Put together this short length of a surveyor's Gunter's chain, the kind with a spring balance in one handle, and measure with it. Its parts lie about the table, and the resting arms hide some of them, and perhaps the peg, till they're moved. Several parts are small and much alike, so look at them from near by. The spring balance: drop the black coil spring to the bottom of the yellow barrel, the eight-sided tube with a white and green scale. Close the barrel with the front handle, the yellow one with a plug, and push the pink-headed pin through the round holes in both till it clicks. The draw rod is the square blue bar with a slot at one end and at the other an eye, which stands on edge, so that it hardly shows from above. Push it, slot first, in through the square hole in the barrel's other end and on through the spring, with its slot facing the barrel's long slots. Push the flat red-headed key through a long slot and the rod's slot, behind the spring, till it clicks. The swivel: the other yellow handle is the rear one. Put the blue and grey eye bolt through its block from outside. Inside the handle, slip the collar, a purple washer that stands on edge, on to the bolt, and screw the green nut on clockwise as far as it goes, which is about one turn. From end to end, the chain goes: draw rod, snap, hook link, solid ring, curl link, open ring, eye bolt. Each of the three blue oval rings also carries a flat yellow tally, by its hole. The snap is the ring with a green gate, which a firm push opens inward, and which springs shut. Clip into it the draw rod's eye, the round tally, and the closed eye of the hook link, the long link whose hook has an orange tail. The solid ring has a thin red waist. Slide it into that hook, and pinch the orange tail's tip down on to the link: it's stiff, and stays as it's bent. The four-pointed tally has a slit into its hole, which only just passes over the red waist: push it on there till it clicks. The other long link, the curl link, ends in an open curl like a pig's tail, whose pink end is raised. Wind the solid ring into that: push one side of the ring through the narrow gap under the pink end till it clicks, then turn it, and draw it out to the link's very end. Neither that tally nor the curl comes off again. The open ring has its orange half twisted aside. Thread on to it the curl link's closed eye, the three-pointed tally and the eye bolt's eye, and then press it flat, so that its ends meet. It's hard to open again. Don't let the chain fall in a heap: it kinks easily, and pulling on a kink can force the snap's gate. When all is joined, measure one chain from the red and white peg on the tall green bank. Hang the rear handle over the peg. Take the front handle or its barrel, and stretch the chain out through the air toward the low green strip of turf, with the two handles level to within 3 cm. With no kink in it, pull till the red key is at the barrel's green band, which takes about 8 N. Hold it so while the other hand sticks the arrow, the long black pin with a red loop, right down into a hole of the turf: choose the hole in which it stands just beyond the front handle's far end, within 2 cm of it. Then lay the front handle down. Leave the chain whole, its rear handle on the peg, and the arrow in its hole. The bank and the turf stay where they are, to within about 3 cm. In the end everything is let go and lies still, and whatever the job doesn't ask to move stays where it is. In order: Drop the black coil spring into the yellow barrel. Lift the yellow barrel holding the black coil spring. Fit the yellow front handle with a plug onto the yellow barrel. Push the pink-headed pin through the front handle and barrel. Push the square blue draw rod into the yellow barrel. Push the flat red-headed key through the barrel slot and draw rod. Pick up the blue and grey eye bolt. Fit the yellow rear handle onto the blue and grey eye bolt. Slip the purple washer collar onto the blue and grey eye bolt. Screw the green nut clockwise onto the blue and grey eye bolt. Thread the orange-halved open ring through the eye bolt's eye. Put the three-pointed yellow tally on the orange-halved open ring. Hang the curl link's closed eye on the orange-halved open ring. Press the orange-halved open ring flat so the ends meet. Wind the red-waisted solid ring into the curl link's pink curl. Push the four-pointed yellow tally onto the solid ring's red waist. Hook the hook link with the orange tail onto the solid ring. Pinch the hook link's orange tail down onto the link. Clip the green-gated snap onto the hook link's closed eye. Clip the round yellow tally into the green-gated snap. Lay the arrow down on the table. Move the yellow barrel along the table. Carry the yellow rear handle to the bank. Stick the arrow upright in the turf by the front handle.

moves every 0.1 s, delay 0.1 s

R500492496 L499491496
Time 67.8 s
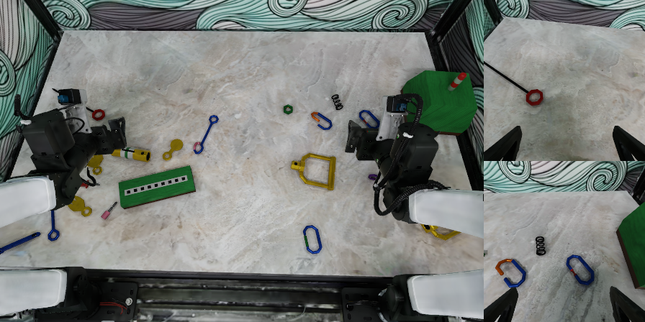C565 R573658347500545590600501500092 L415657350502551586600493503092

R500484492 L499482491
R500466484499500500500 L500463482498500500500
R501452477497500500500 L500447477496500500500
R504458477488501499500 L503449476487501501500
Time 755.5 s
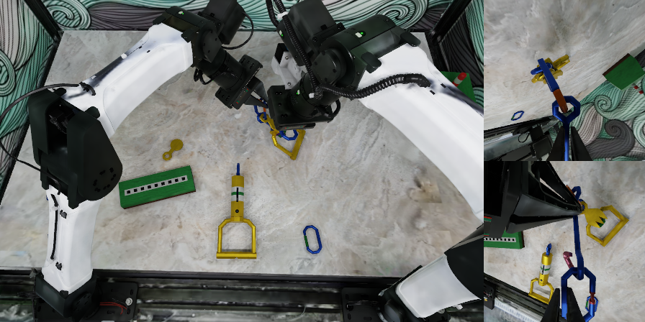C565 R516627328469594516594527523006 L511640348566575490562454563006

R501501498 L498503498500500501540
L493501497499500500538
L488498497499499499513
L482489496500499499507
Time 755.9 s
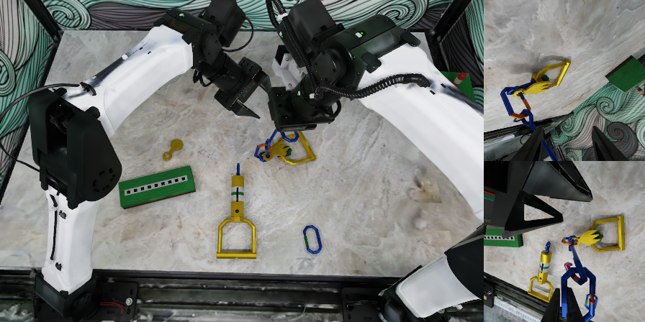C565 R517627327471595514594526523006 L510642347564576490564455563055

R498500503 L477481498
R498499504 L469476500501499500500
R498499504 L462477498501500503500
R498499504 L459481495501500505500
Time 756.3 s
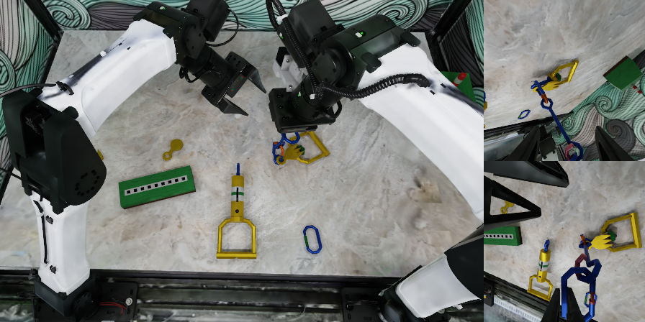C565 R517627326471595513594526523006 L502635348564577493563453562055

R498499504 L456486493501500507500
R498499503 L455489492502500508500
R498499503 L453494490501500510500
R498500503 L452500489501501511500
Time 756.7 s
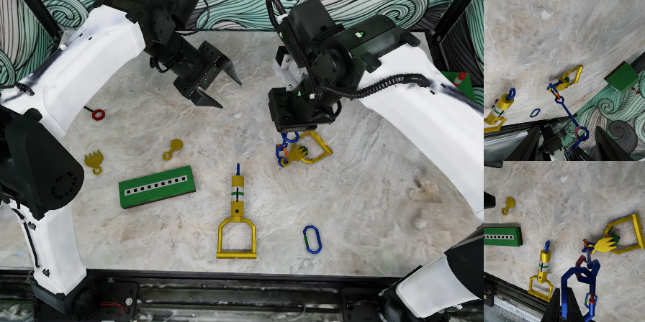C565 R517627327470595514594526523006 L488630348559581498565454561055

R498499503500500502496 L451503489500501511500
R498499503 L451504488500502511500
R497498504498501504496 L451504489499502510500
R495498504497502505496 L452505488499502510500
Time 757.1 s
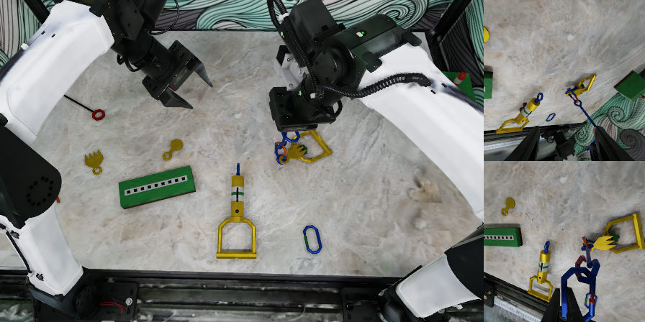C565 R517627327470594514594526522006 L473630347550586501570459559055

R494497504496502506496 L452506487499502510500
R492495505495503507496 L452508486498503510500
R491492506494504509496 L453508486498504510500
R492492505493504509496 L453509486497504510500
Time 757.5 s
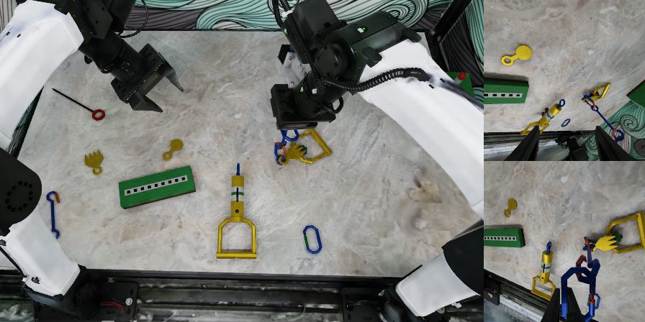C565 R516627329466593511593531519006 L458630345542591502574465557055

R492492504492505510496 L454511485496504509500
R491492503491505511496 L454512484496504509500
R490492503490505512496 L454513484496504509500
R490491504490505512496 L455514484495505509500
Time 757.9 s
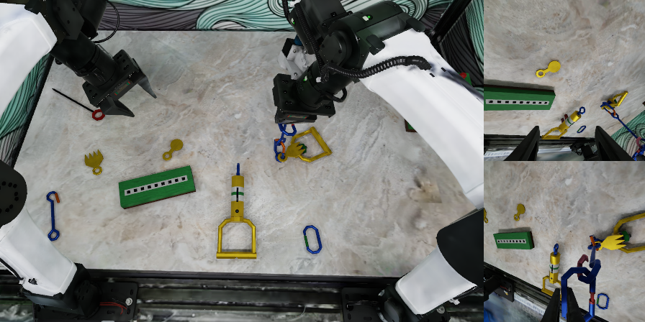C565 R516626331459591507591540512006 L444633343534594501578471556055

R490491504489505513496 L456515485495505509500
R489490503488505513496 L457516485494506509500
R489490503488505514496 L457519485493506508500
R488490503487506515496 L457520485493506508500
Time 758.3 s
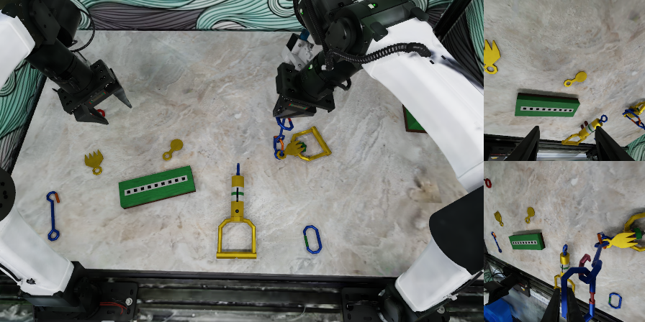C565 R515625334451587503587549503006 L430637341525597498582479553055

R488490503487506515496 L458523485492506508500
R488489503486506515496 L461528486490507508500
R487488504486506516496 L463532488490508507500
R488488503486506516496 L464537489488508507500
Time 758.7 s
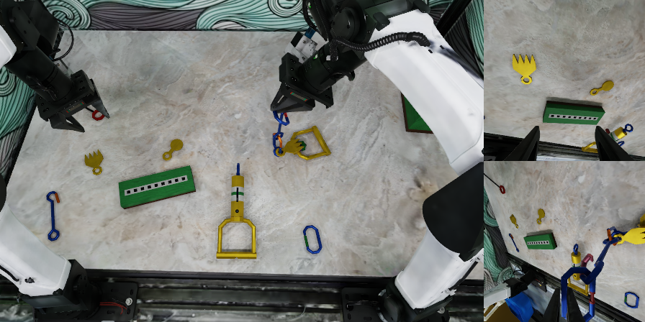C565 R513624336441581498581558492006 L417642339517598495586488549055

R488487503486506517496 L466544490487507505500
R488487504486506517496 L470544493488506504500
R487487504487505517496 L476540494490505503500
R487486504487505517496 L483536496492504502500
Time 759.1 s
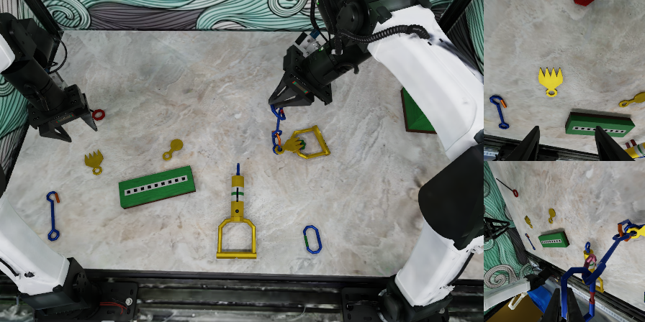C565 R513623339432573494572566479006 L407652337510598486590497544055

R487486505487505517496 L488532497494503501500
R487485505489504516496 L491529497494501500500
R489486504491503514496 L494524496494500499500
R489486505490504515496 L496519495494499499500
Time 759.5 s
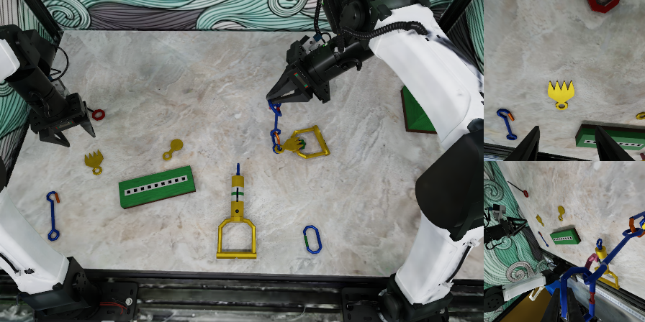C565 R511623340425566492564570469006 L404658338508599485591499542055

R488485506489504516496 L499515494494499499500
R489486506490504515496 L500514493494499499500
R489487506490504515496 L500513493494499499500
R489486506490504516496 L501513492494499498500
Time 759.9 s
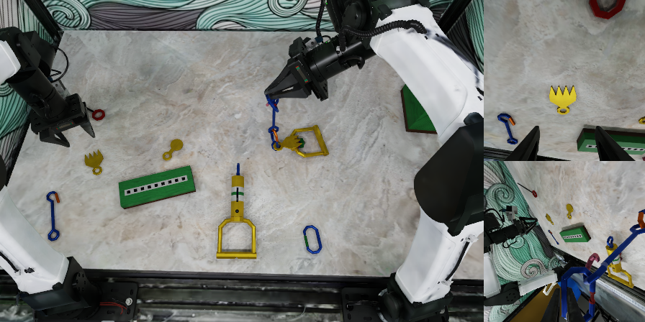C565 R511621342419558492557573461006 L403659338508599486591499541055

R490487505489504516496 L501512493494499498500
R491490504489504516496 L501512492494499498500
R492494501489502513496 L501511493494499498500
R492495500491501512496 L501511493494498498500
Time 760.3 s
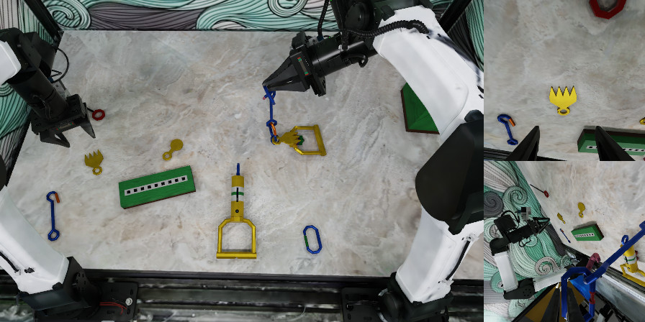C565 R510620345414550493547575454006 L403659338508599486591499541055

R492492499493500510496 L501511493494498498500
R493493498494499509496 L501511493494498498500
R495494497495499507496 L501511493494498498500
R495495496495499507496 L501511493494498498500
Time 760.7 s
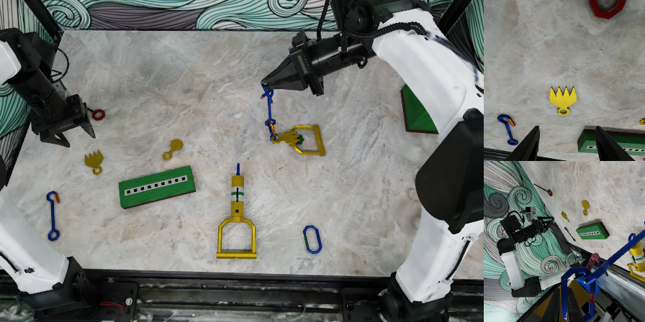C565 R509619345412548493545575452006 L403659338508599485591499541055

R495496497495499506496 L501510493494498498500
R495496496496499506496 L501507493495499499500
R496496496496498506496 L502503494496499499500
R496496496496498506496 L502501495
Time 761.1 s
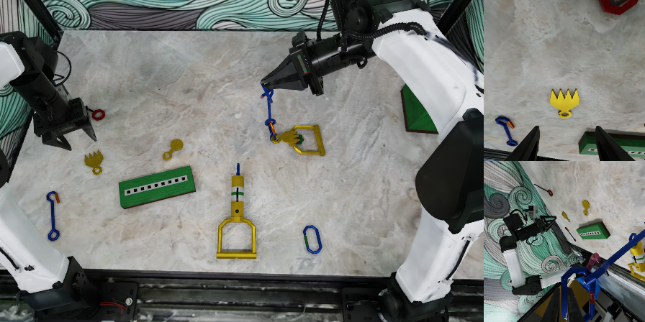C565 R509619345412547493544575451006 L403661337508598482591500541055

R496495496496498506496 L502500496
R496495496496498506496 L502500496
R495495496496498506496 L501500496
R495495496496498506496 L501500497
R495495496496498506496 L501501497
R495495496496498506496 L501501497
R496495496496498506496 L501500497
R496495496496498506496 L501500497
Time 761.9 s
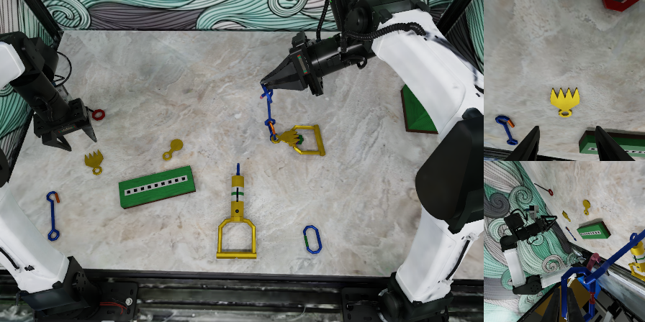C565 R508619345411545492543576451006 L403661337508598482591500541055

R497496496497499504496 L501500497
R498495497498499503496 L501500497
R498496497498499503496 L501500497
R498496497498499503496 L501500498
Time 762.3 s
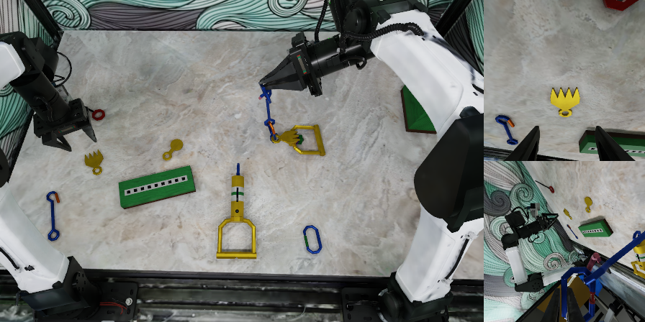C565 R508619345411545492542576450006 L403662337509598481591500542055

R498496497498499503496
R498496497498499503496
R498496497498499503496
R499497498
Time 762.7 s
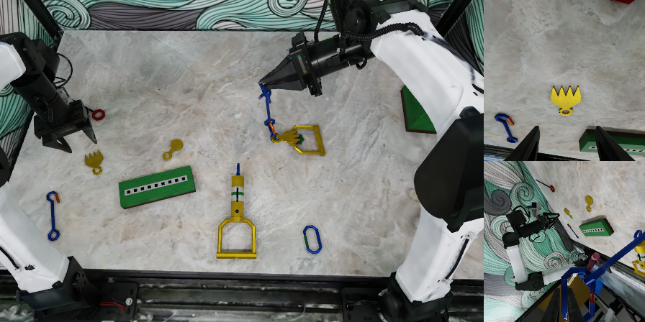C565 R508619345410544491542576450006 L403662336509597479591501542055

R499497498
R499498498
R499498499 L500499502
R499498499 L500499502
R499498499
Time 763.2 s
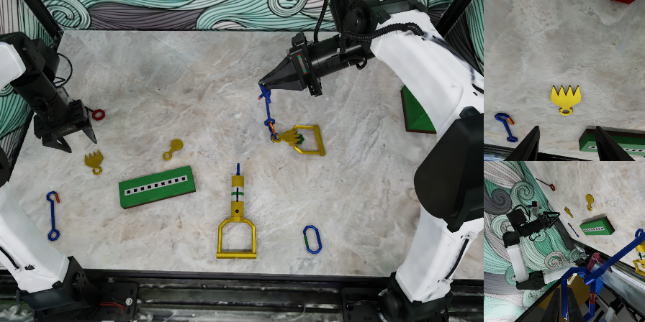C565 R508618345410543491542576450006 L403662336509598480591501542055

R499498499
R499498499
R499498499
R500498499
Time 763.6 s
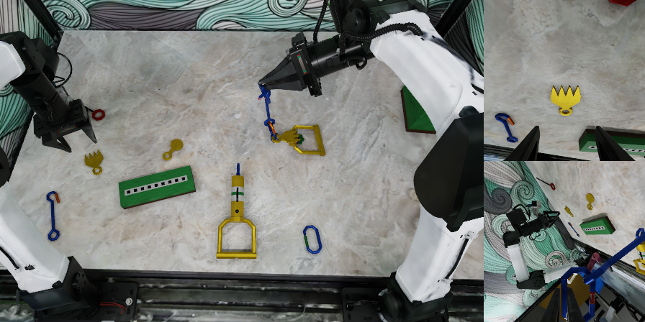C565 R508618345410542490541576449006 L403661336509598480591501542055

R500498500
hold
hold
hold
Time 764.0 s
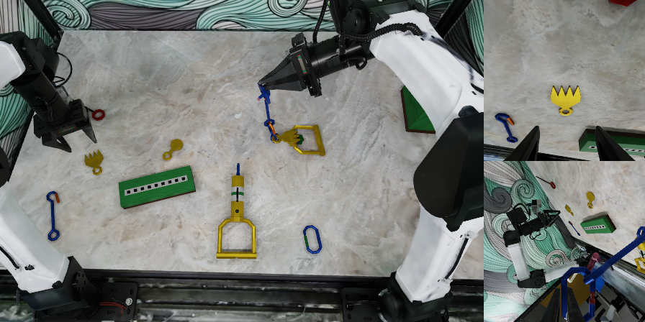C565 R508618344410542490541575449006 L403662336509598480591500542055

L502509498
L505517495
L505517495
L505519494
L503517499503500501500
L503518498
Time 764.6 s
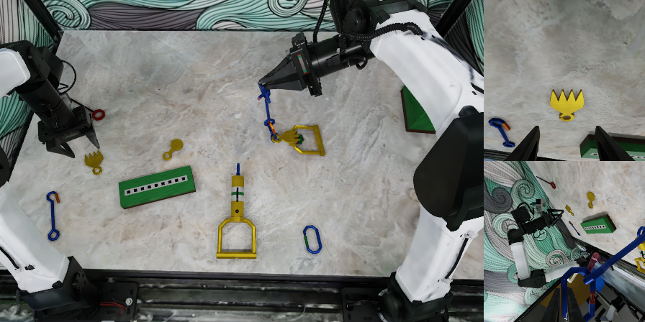C565 R508618345410542490541576449006 L404667334509597479590501543055

L502513499
L502510501
L502509501
L502511499
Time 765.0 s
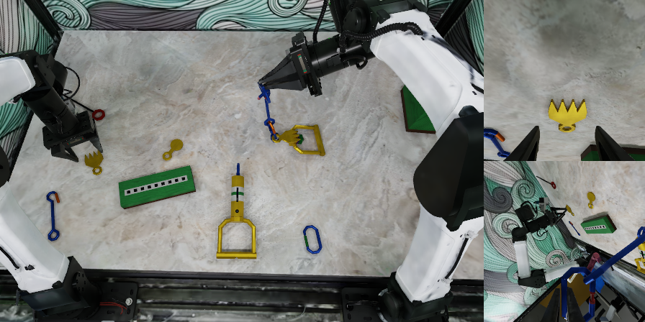C565 R508618345410542490541576449006 L404670334509598480590501543055

L502511498
L502511499
L503512498
L503510498
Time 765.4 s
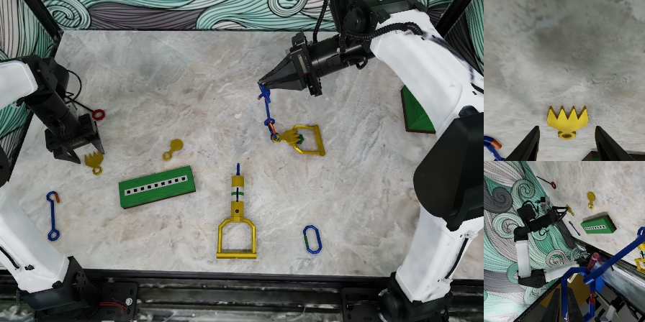C565 R508618345410542490541576449006 L404672334509598481590500543055

L503508497
L503506498
L503505497
L503505497
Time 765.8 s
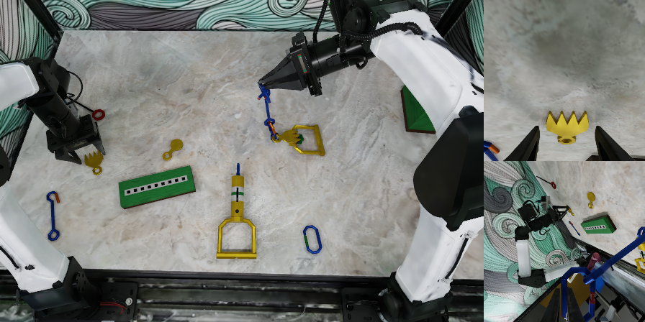C565 R508618345410542490541576449006 L404673334509598482590500543055

L503505497
L503505497
L503505497
L503504497
L503504497
L503504497
L502503497
L503503497
L503503497
L503503498
L502503498
L502503498
L502503498
L502503498
L503502498
L502502498
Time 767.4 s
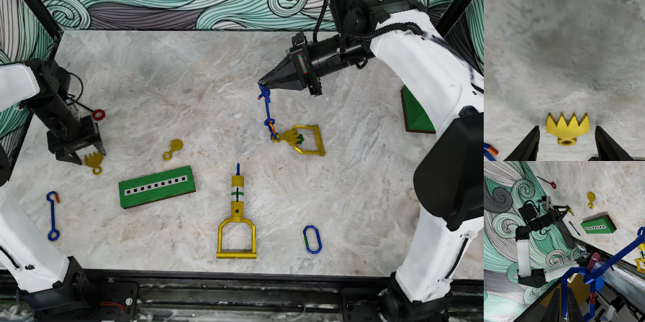C565 R508618345410542490541576449006 L404674334509598481590500543055

L502501499
L502501499
L502501499
L502501499
L502500500
L502500500
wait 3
L501500499500500500460
L501500499500500500460
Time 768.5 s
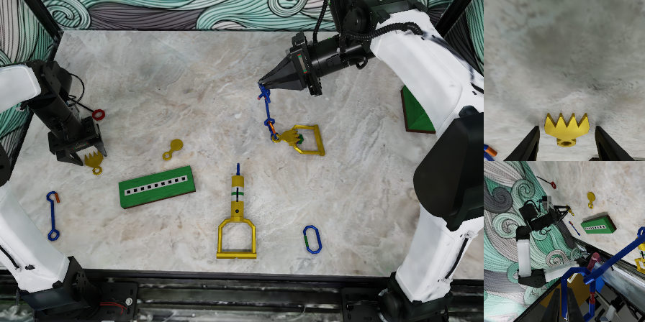C565 R508618345410542490541576449006 L405674334509598481590500543043

L500500499500500500460
L500500499500500500460
L500500499500500500460
hold
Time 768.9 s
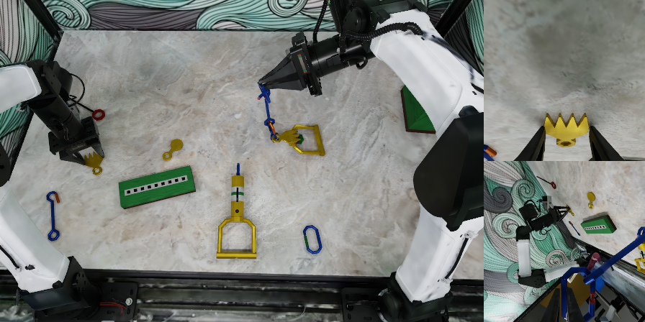C565 R508618345410542490541576449006 L405674333509598481590500543043

hold
L500489499
L500479499
L503470499501508502490
L505462501502515504490
L507460504505522506490
L506460503505525508490
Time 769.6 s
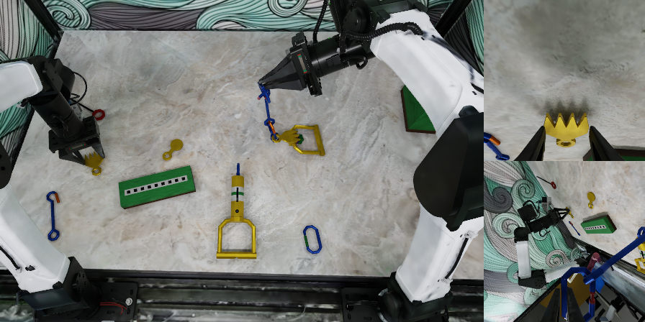C565 R508618345410542490541576449006 L408668333504598479595502531043

L506464501505527509490
L505466501504527509490
L506467501505527509490
L507467500504527509490
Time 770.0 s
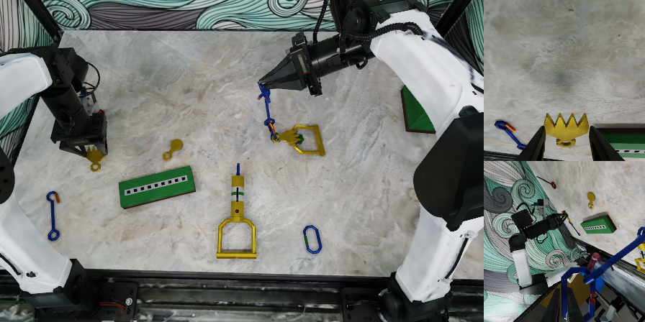C565 R508618345410542490541576449006 L412663332495598481599507508043

L509468500505527509490
L510469499504527509490
L511471498504527510490
L512472497503527510490
